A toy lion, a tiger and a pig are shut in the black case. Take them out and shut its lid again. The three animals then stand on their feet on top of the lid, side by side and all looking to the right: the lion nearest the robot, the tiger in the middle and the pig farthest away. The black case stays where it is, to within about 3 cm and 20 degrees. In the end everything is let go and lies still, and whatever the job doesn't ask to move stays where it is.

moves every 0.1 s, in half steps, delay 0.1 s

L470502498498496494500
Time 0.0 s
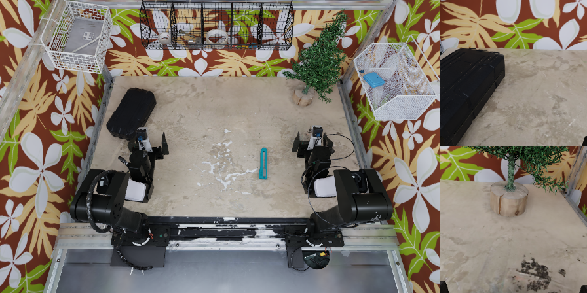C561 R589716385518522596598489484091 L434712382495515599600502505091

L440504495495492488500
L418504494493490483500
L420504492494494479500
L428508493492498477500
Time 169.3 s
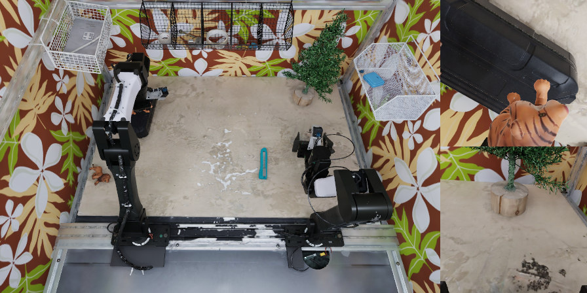C561 R589717385518522596598489484091 L417707411470594518531528409025

L468510574504544494490
L469520566502542494490
L475526558502540494490
L482526553503536492490
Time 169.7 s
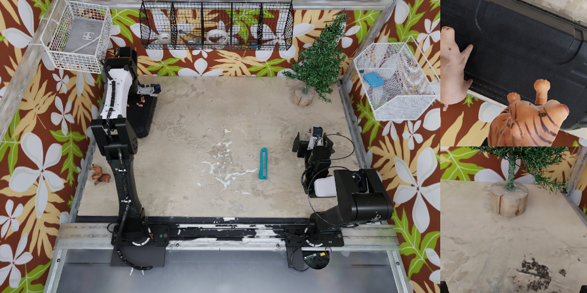C561 R589717385518522596598489484091 L409709420475594524515528405025

L493534538503526492490
L504534528505518492490
L514534521504512494490
L516530521506510494490
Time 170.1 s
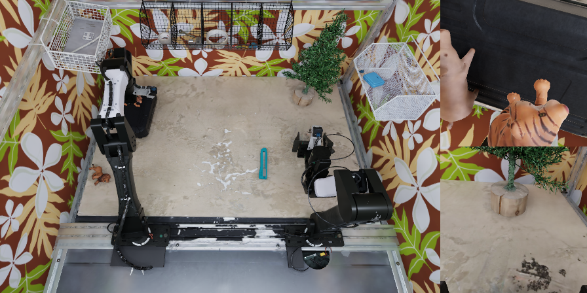C561 R589717385518522596598489484091 L406715422478595522507524403025

L514514523510508495490
L514510525512506495490
L514506523513504493490
L514502523515504493490
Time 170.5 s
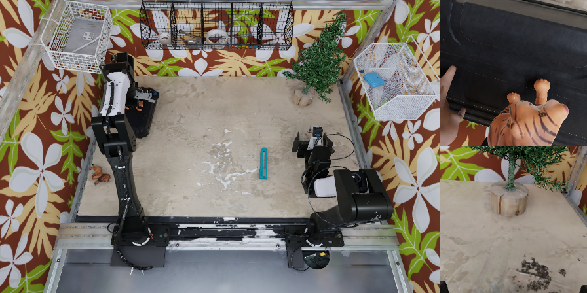C561 R589717385518522596598489484091 L406720422478595521506523403025

L514502521515504493490
L515502519513504493490
L515502519511504493490
L515500517509504493490
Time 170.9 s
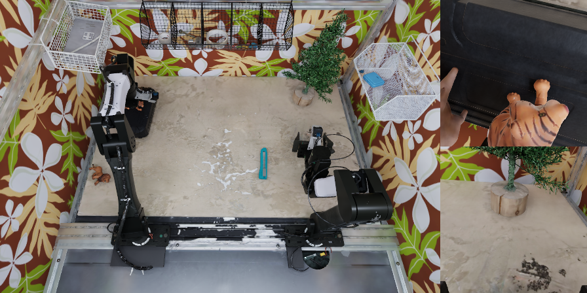C561 R589717385518522596598489484091 L406720423477595524506525403025

L515502515509504493490
L515502515509504493490
L515502515509504493490
L513500513506504494490
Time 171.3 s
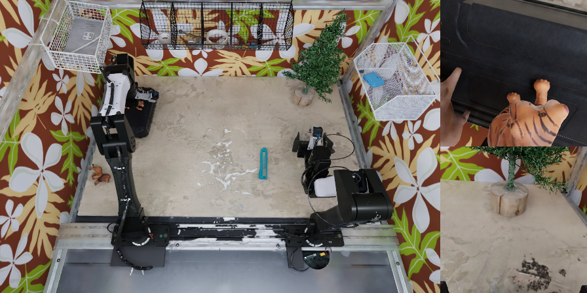C561 R589717385518522596598489484091 L406720424478594525505527404025

L511500509504504494490
L510502505
L508502501
L506500498
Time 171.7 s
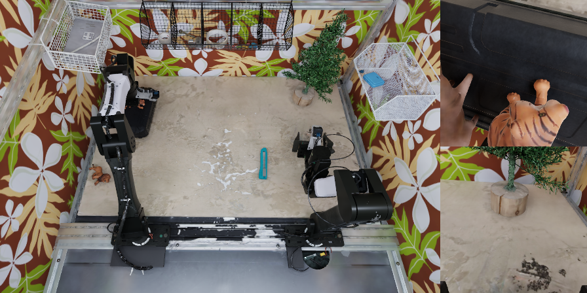C561 R589717385518522596598489484091 L407720425480594528505529404025

L504500496
L504500496
L502500496
L502500496
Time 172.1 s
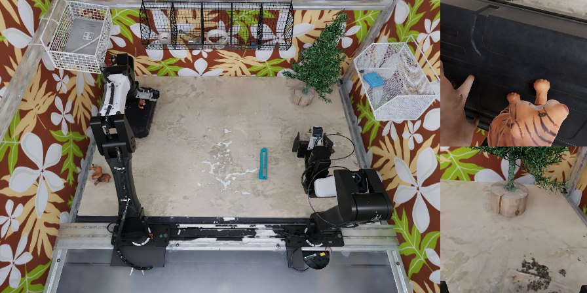C561 R589717385518522596598489484091 L407720425481594528505529405025

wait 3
L500500496498500500526
L500500498498500500526
L498498500500498502518
L494496502
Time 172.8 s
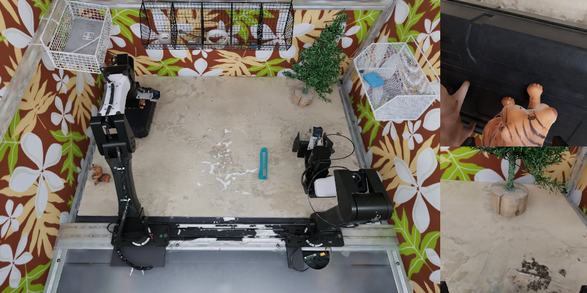C561 R589717385518522596598489484091 L409720424483595527505528404049

L492496503
L492496503
L490476503
L492458503504500504500
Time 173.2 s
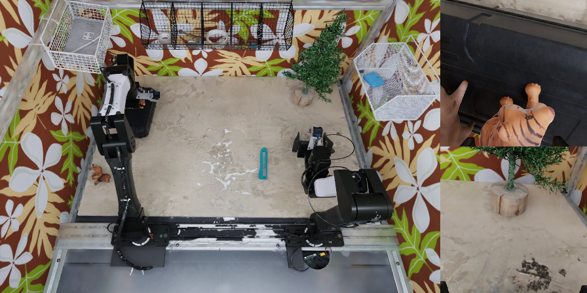C561 R589717385518522596598489484091 L408720424482595526505528404049

L494436500
L499430492
L512422473
L525418458494500500500
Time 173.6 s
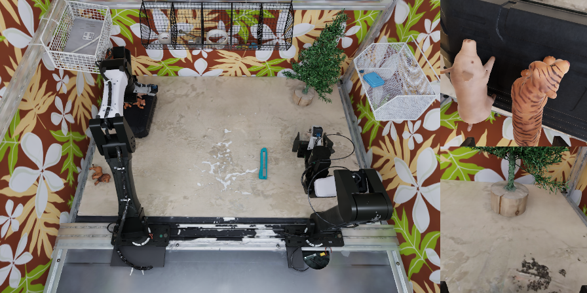C561 R589717385518522596598489484091 L408708425481593531504533406049

L521446461492500499500
L516472471492500499500
L508496481492498499500
L501500488
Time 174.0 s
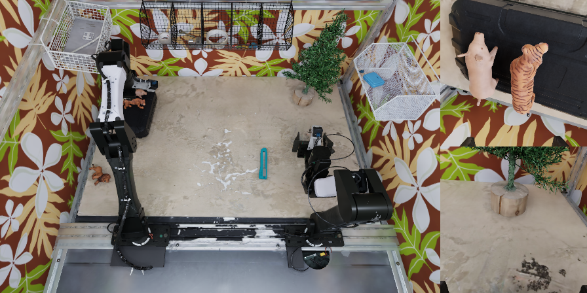C561 R589717385518522596598489484091 L410701421482594529503530405049

L498496496
hold
hold
hold
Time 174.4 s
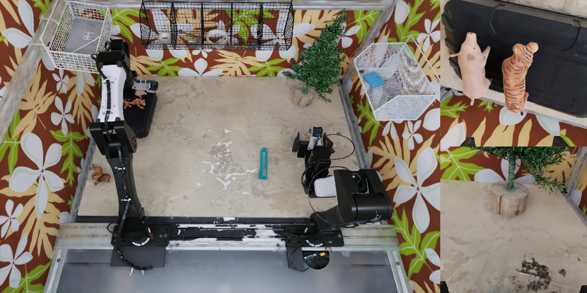C561 R589717385518522596598489484091 L411700420482594528504529404049

L500504502
L500506502
L500506502
L500506502
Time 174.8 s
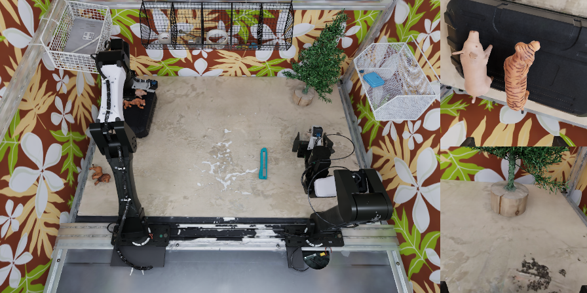C561 R589717385518522596598489484091 L410700420481594528505530405049

L500506502
L500506502
L500504502
L500504502
L500504502
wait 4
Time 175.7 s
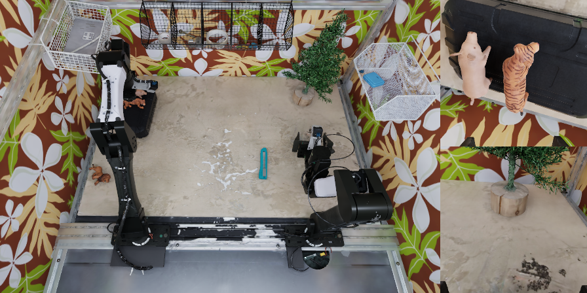C561 R589717385518522596598489484091 L410701420481594528505529404049

hold
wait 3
L493506483502486502500
L488512469504472502500
L482514452508458505500
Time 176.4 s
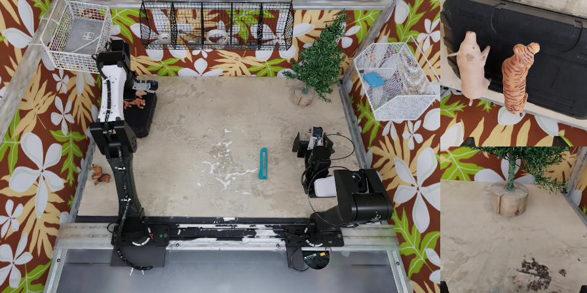C561 R589717385518522596598489484091 L410706418480595522509524403049

L477484458520450506500
L475468462527446508500
L475470464527442508500
L473482458523440508500
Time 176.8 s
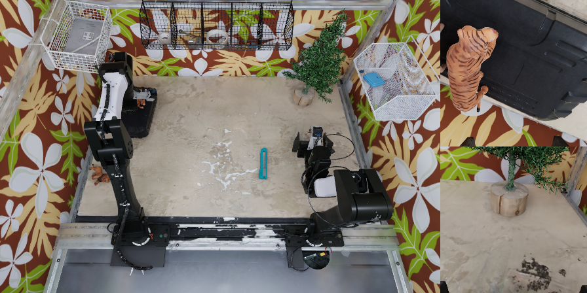C561 R589717385518522596598489484091 L407708409472594519530528409049

L473492454521440508500
L474494450519440508490
L472492448521440508490
L470488450521440510494
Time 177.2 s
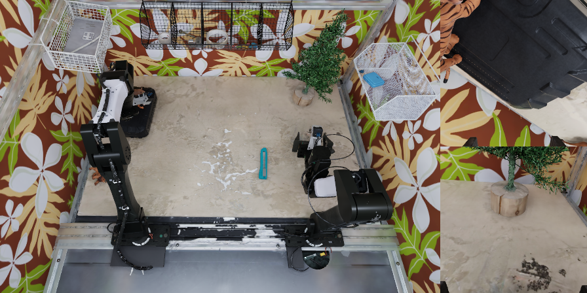C561 R589717385518522596598489484091 L404712401464592514552532421040

L470490446521440510500
L470492446519440510500
L470494442519438510500
L468494441519438510500
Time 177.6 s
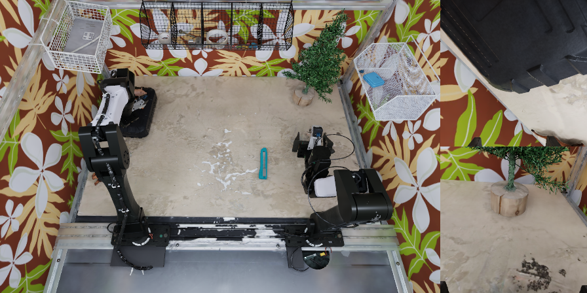C561 R589717385518522596598489484091 L402714394458590508570538439040

L465496437517438509500
L463496435517438509500
L463496433517436509500
L465498431515438509500
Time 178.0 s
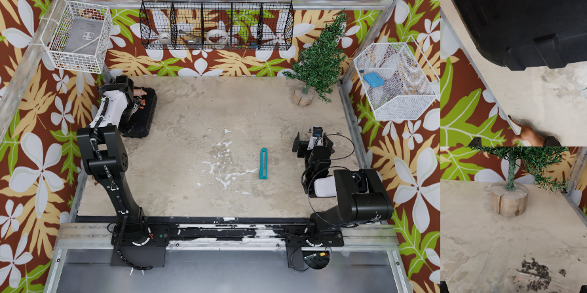C561 R589717385518522596598489484091 L399717387454589501581542460040

L467498431515438511500
L469498429513438511500
L469498427511438511500
L470500423511438511500
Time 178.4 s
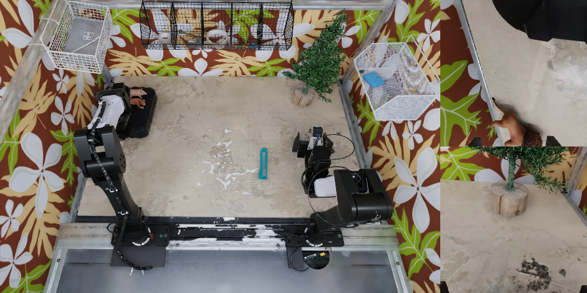C561 R589717385518522596598489484091 L394720379453588491588546490040

L470500421511438511500
L472498424509442511500
L475494432509448511500
L479492440507456509500
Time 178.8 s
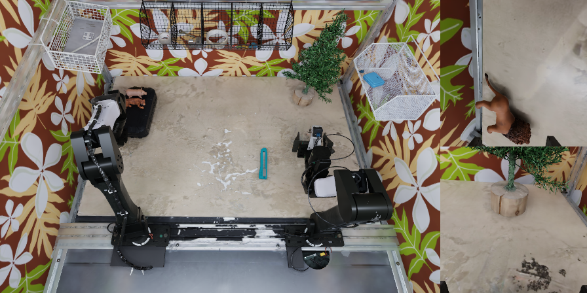C561 R589717385518522596598489484091 L391723370454587481586549516040

L486490453503470508500
L487488457504474506500
L491488457502478506500
L489490455502478506500
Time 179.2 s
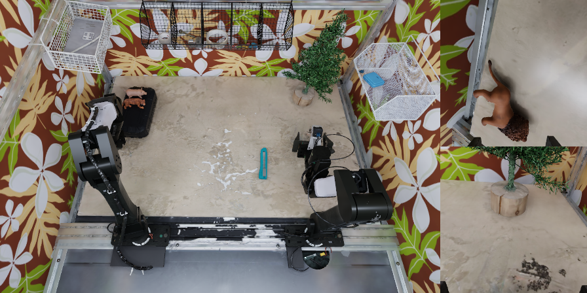C561 R589717385518522596598489484091 L389724367456587478582549529040

L489490455500478506500
L489488457500480504500
L489490457500480504500
L493490459500484504500
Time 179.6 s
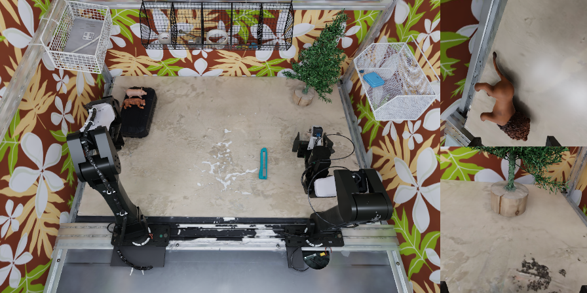C561 R589717385518522596598489484091 L388725365457587475579550537040

L497488464500488504500
L498484472500492504500
L498482476500494502500
L498484476
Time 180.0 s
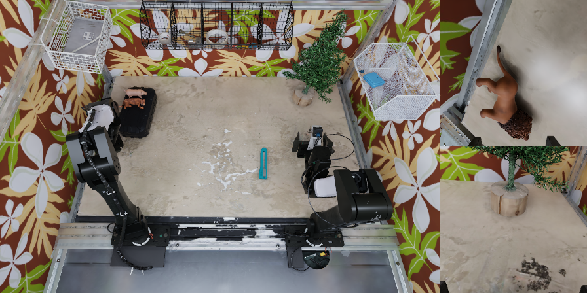C561 R589717385518522596598489484091 L387726363457586474577550540040

L498484476
L498486478
L499492484
L499498490
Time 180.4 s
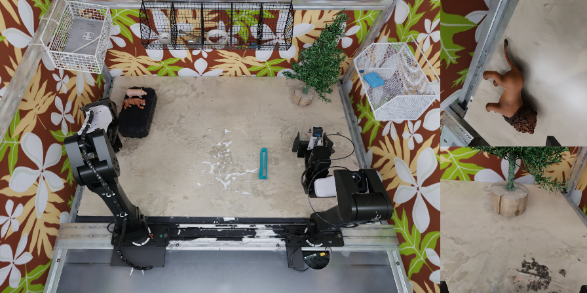C561 R589717385518522596598489484091 L387723361457586474576550541040

L498502494
hold
hold
L485524493
